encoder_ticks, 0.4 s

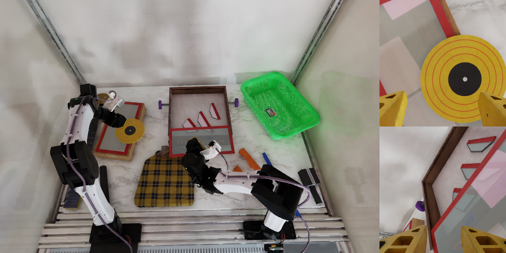R joints 59 100 47 26 54 81, 335 -25 146, 96 1 -27, -22 -53 -82, 30. L joints 12 115 102 -57 22 42, 464 332 147, 37 -31 -87, -57 -82 6, 60. Camera -104 1 986, 52 0 -85, -2 -100 -1
2721,3183,2581,2342,2661,2969,30,2189,3359,3203,1395,2300,2521,60

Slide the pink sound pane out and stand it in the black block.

2767,3234,2450,2653,2829,3124,37,2189,3359,3203,1395,2300,2521,60
